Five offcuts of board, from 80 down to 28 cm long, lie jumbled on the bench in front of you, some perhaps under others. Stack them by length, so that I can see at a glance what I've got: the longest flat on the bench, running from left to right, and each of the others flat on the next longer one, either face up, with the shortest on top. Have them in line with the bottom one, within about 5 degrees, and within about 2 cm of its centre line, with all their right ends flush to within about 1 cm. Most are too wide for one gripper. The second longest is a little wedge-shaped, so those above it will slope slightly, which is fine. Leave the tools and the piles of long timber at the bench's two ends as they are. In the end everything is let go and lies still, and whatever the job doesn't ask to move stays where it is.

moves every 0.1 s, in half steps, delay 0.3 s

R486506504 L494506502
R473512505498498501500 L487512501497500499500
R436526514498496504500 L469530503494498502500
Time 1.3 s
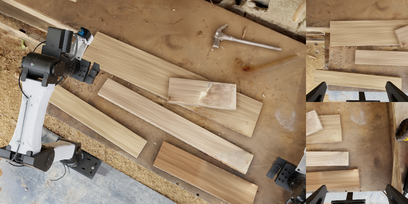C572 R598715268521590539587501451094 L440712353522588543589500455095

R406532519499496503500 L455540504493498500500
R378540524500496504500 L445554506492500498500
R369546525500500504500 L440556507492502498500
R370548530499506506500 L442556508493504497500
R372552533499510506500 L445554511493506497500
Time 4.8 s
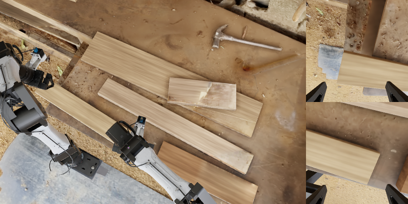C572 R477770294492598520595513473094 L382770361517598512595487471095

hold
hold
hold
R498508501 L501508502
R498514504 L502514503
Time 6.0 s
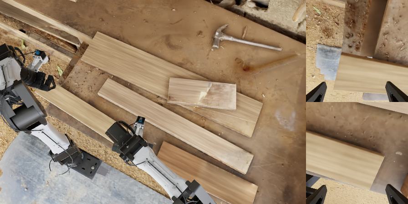C572 R476775295492598519595513472094 L383775360519598511595485471095

R500534504 L508532502
R503536505 L510532501
R504536502 L510534501
R502534503 L511530498
R500532504 L512528497
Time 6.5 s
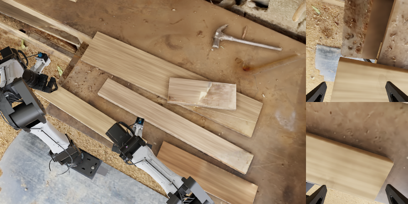C572 R475780296492598519595513473094 L383781360519598511595485471095

R494530509500500500500 L520524490498500501500
R486530511501500502500 L529528482496500498500
R464516525509498511500 L550530459485500488500
R437502542517496523500 L567534441476502480500
R405476560529494539500 L589528416462502470500
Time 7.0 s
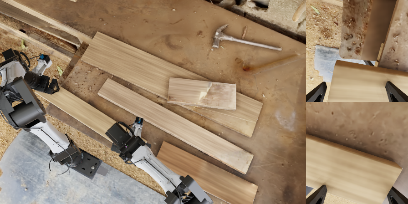C572 R474782297490598520595515473094 L384783360519597512595485471094

R375450579540492553500 L613524391450502458500
R361422590547490560500 L624510382446502451500
R347396599553488566500 L633496374441502447500
R347372599554488567500 L632472379444502448500
R347350599554488567500 L630452380445502450500
R352324595556488566500 L630424380445500450500
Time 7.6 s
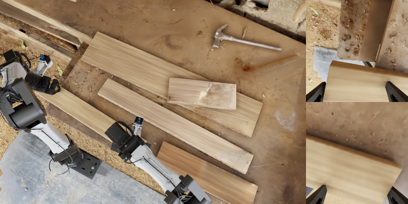C572 R474782297491598520595515472095 L385783360521597513594484472095

R357304592555488565500 L629402379445500450500
R381302584555486565500 L647396370445500450500
R406302576553484561500 L667402360443500451500
R452318566553482561500 L701426343439498451500
R487324562554480560500 L723446332437496452500
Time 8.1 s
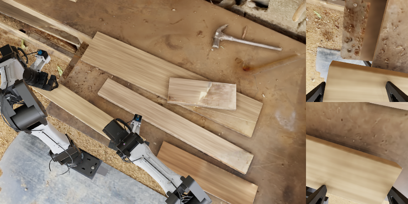C572 R472776298490597520594516471095 L384775363519597515594486470095

R515344561559476560500 L737470325435494456500
R523362566559472560500 L730484325437492459500
R524378572562470560500 L719492334440490465500
R521390579563468559500 L706494342443488470500
R521398582565466558500 L698492357450488473500
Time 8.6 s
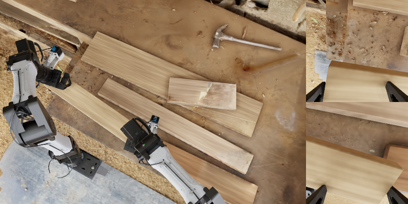C572 R488767293491598516594513468095 L402764360520597516593486466095

R524402584566464556500 L694494369455488474500
R531410582565462554500 L693492379460488473500
R536418579562460551500 L694490388461488472500
R540424567560458550500 L700486393465490470500
R542432556554456549500 L705480402470490467500
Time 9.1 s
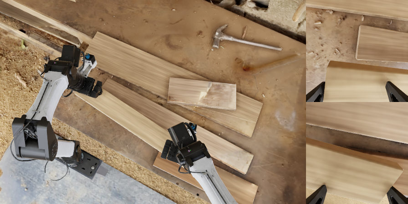C572 R524765285491599511594512467095 L436763349521597510592484465095

R542440544550456549500 L716474411473490465500
R541450536547454548500 L725466422477490460500
R529460527544456551500 L725464429481492458500
R519470519539456551500 L724464435483492454500
R484482524539458551500 L696474448487494454500
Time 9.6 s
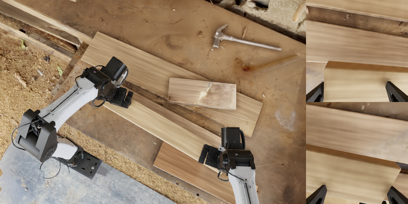C572 R556765280490599511593513465095 L465764338517598504593485468095

R458496531537460552500 L674480457489496453500
R427498541537462552500 L645480471492496450500
R408498546537466552500 L631478479496498448500
R400486548536470550500 L624468483498502447500
R397480546535472551500 L621462483499504446500
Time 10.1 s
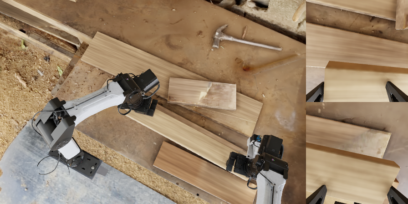C572 R576766275489599510594514469095 L484767330514599499595486472095

R397476543535472551500 L622462480498506444500
R396476542535472551500 L622462480496506446500
R396476542532472551500 L621462478496508446500
R395474540532474551500 L621462478496508446500
R395474540532474551500 L621462478496508446500
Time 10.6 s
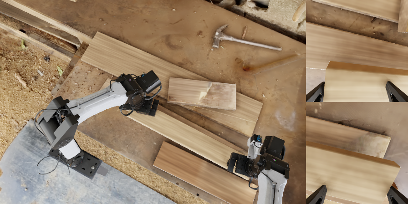C572 R578769275488599511595515472095 L485768330513599499596487476095

R395474540532474551500 L621462478496508446500
R396476544532474551500 L624464483496508446500
R398480548532474551500 L625466488498508447500
R401486557532474551500 L631472498498508447500
R404490570532474551500 L636476509498508447500
R408490579535474551500 L642476519498508444500
R411488587538472549500 L646474526500508443500
R412482586539474547500 L645470520502510442500
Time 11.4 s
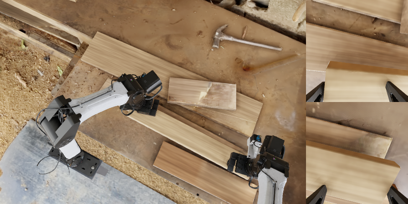C572 R578771276487599510595515472095 L485770331512599499596488476095

R409482581539474547500 L643468514502510442500
R403482571539474547500 L636470502502512442500
R401482564537474548500 L633472494502512442500
R399482557537476548500 L628472490500510443500
R398488552533476548500 L625478485498510444500
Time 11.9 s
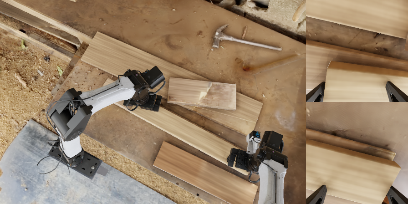C572 R580777280486599508595516472095 L487775336510599498597489477095

R409494543528478544500 L607484487499508453500
R420500531523480540500 L590490489501506460500
R443504519516482530500 L559496496505504473500
R467510507510486520500 L531502504508500486500
R483504499508488516500 L511500510509498492500
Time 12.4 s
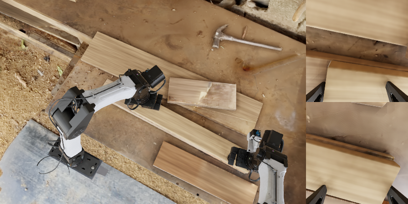C572 R581777282487599511595516473095 L488777339512599499597489477095

R499500491505492511500 L491496515511496498500
R504478488505494511500 L485476517510496496500
R507456489505494511500 L479454516508498495500
R507428500506494510500 L483426518510498494500
R502408511507492507500 L492406514508500495500
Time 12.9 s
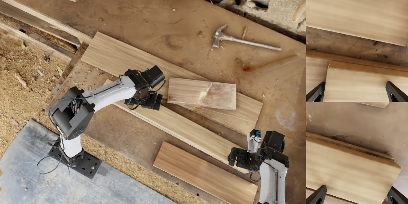C572 R581778282485598511595518475095 L488777339512599500597488478095

R487416543510486505500 L520412516510504496500
R475432570511482503500 L535432514506508498500
R466464607514476500500 L550466511504510502500
R459492630514474500500 L562496508502512506500
R463502644519476500500 L571512507501514509500
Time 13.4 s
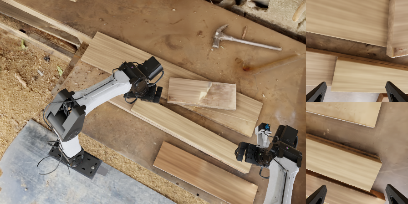C572 R585764288483597516596520479095 L490764343517598504596484478095

R469500654523476500500 L575510510503514508500
R473494664528478499500 L575504514505512504500
R475492667529478498500 L575502514507512503500
R476500645526478500500 L562510513506510506500
R477508621523480500500 L553518509506510506500
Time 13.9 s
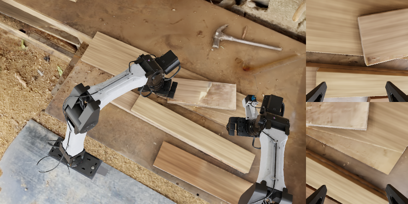C572 R578763315482596521598519498095 L505762347518598502594484471095

R484512576515484502500 L529522505504506507500
R491510546513488501500 L514522500504504507500
R493502523508492502500 L504512500505502504500
R496496517508494502500 L504506500507502503500
R495494515508494502500 L504502500507502503500
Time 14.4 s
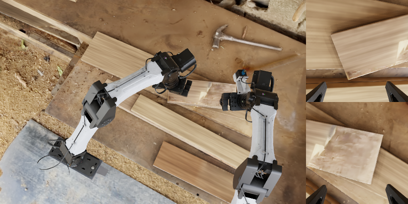C572 R575765339481593531598516510095 L517764350518598502593484466095

R496496512508494502500 L504502500507502503500
R496496512507494503500 L504502500507502503500
R495496510507494503500 L503502501507502503500
R496498509506496501500 L502502503506502501500
R497500507 L500502504
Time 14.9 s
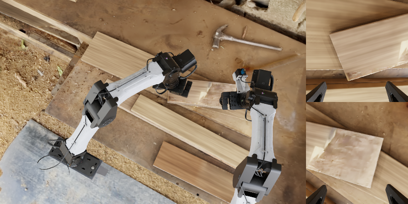C572 R575766341481593532598516512095 L517765349517598501593484466095

L499502506
L498502504
R500504496
R498504494
R498504494
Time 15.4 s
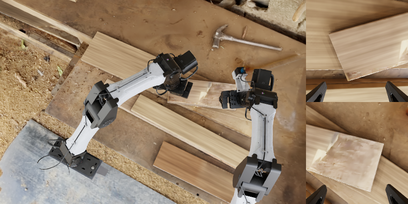C572 R574765343480592535598516514095 L517766349516599503592486465095

R500502496
hold
hold
hold
hold
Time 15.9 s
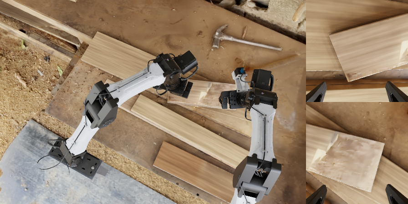C572 R574765342479592534598517514095 L517766349516599504592486464095

hold
R499506498 L504506500502498499500
R500512500 L506512498503498498500
R501524502498498501500 L511524498507496496500
R502534506 L518528498510496494500
R501540509 L522524501511496491500
R500550507500498500500 L527514505511494488500
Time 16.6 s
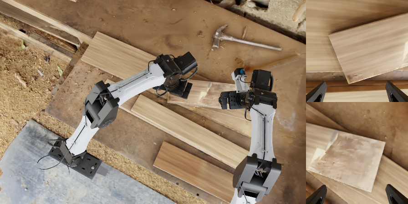C572 R574766342479592534598517514095 L517768349516599503592487464095

R500546507 L524504508510494489500
R498540508 L520500509508494490500
R497532511 L519500507507496493500
R497530511 L514506503506496494500
R496532509 L513512501
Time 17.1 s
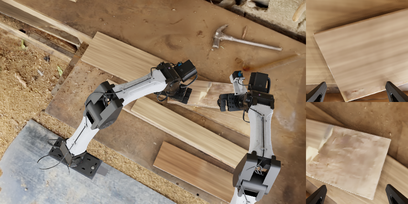C572 R574772341479592532597517514095 L518777348515599506593488464095

R497534507 L509518499
R495534508 L508522497
R494530509 L507526493
R486526509500498500500 L514526491
R477530505 L520528490498500501500
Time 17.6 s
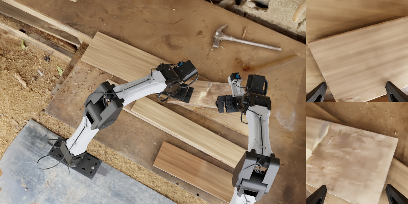C572 R573777342479592533597517515095 L521778350520598509592484465094

R458528501495494508500 L539518490498502494500
R444528497494490513500 L556510488499506484500
R417522496495484522500 L585494485501510471500
R390518494496478531500 L613476484505514459500
R376502495498474534500 L626456482505516452500
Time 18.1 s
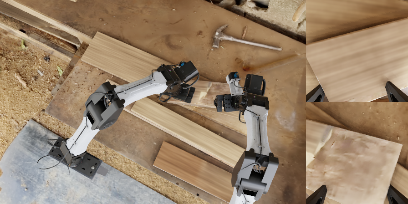C572 R572777343478591535597517516095 L522778350522597510592483465094

R366488497500472538500 L640434483507518444500
R366462501503470538500 L640410483509518443500
R366434504505470537500 L643388483509518443500
R367406506506470536500 L640362483509520443500
R367382510511470536500 L639340481510520441500
R356378503511472536500 L622342476509522443500
R341382491509472537500 L605350467507524444500
